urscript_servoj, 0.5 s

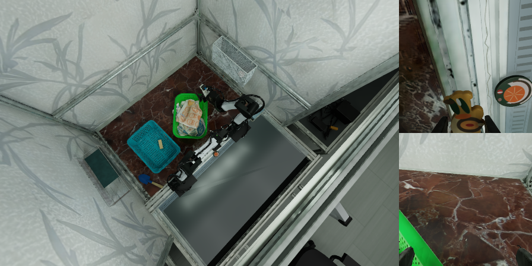R joints 9 84 23 42 13 -2, 388 -278 131, 95 -6 -32, -3 -100 9, 92. L joints -87 110 82 -61 0 9, 12 -48 64, -1 1 -100, -99 12 1, 32. Camera -67 167 1302, 17 -16 -97, -68 -73 0
servoj([0.1613, 1.4605, 0.3984, 0.7353, 0.2189, -0.0400]) # right
rq_move(0) # right
servoj([-1.5251, 1.9187, 1.4302, -1.0650, 0.0004, 0.1608]) # left
rq_move(165) # left

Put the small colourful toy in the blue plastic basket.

servoj([-1.1522, 1.5829, 1.3165, -1.3908, 0.0404, 0.5541]) # left
rq_move(255) # left
